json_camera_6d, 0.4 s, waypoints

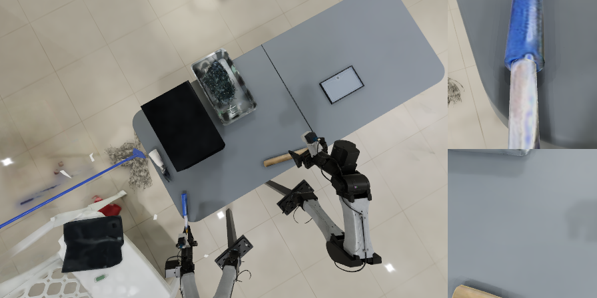R 323 -11 712, -37 -47 80, 82 -57 5, 94. L -201 437 924, -12 -80 59, 99 -14 1, 16. Camera 960, 1 -5 -100
{"right": {"position": [0.323, -0.011, 0.712], "rotation": [-0.433, -0.677, -0.595, 0.820, -0.570, 0.051], "gripper": 0.094}, "left": {"position": [-0.201, 0.437, 0.924], "rotation": [-0.071, -0.585, -0.808, 0.991, -0.135, 0.011], "gripper": 0.016}}

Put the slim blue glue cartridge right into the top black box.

{"right": {"position": [0.323, -0.011, 0.711], "rotation": [-0.433, -0.676, -0.596, 0.820, -0.570, 0.050], "gripper": 0.095}, "left": {"position": [-0.189, 0.433, 0.895], "rotation": [-0.180, -0.647, -0.741, 0.975, -0.216, -0.049], "gripper": 0.000}}
